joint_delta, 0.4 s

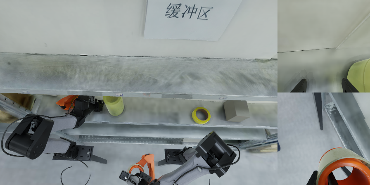R joints 127 86 47 -34 30 58, -116 -31 67, 24 49 -84, 91 -42 1, 17. L joints -17 82 16 29 4 -14, 314 206 41, 74 -30 -61, -21 -95 22, 56. Camera -80 -45 893, 48 0 -88, 3 -100 2

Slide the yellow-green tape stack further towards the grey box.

R500500500500500500483 L414540535512402427501
